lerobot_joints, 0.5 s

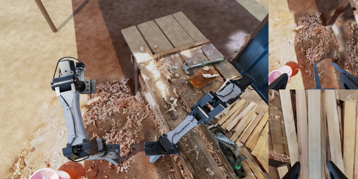R joints -59 127 108 -48 -1 -4, 272 -627 73, 21 -31 -93, -83 -56 0, 50. L joints 12 77 100 -85 7 11, 274 218 303, 46 -2 -89, -2 -100 1, 92. Camera -142 -24 984, 49 -1 -87, -6 -100 -2
{"right_j1.pos": -59.4, "right_j2.pos": 126.8, "right_j3.pos": 108.4, "right_j4.pos": -48.4, "right_j5.pos": -0.9, "right_j6.pos": -3.8, "right_grip.pos": 55, "left_j1.pos": 11.9, "left_j2.pos": 76.7, "left_j3.pos": 99.7, "left_j4.pos": -85.3, "left_j5.pos": 7.4, "left_j6.pos": 11.3, "left_grip.pos": 100}

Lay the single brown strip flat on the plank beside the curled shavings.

{"right_j1.pos": -56.4, "right_j2.pos": 106.9, "right_j3.pos": 85.9, "right_j4.pos": -44.6, "right_j5.pos": -2.3, "right_j6.pos": -7.7, "right_grip.pos": 56, "left_j1.pos": 11.9, "left_j2.pos": 76.7, "left_j3.pos": 99.7, "left_j4.pos": -85.3, "left_j5.pos": 7.4, "left_j6.pos": 11.3, "left_grip.pos": 100}
